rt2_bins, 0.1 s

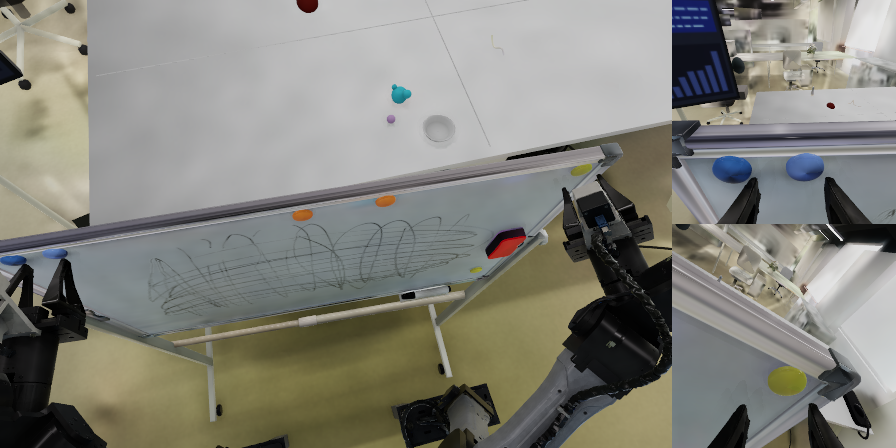R 268 -407 598, 99 -13 -10, -4 -81 58, 43. L 317 331 606, 99 -9 -11, -9 -100 1, 46. Camera 74 5 1142, 38 -9 -92, -23 -97 0

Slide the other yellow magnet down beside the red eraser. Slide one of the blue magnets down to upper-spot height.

0 130 128 128 128 128 128 138 129 127 128 128 128 128 126
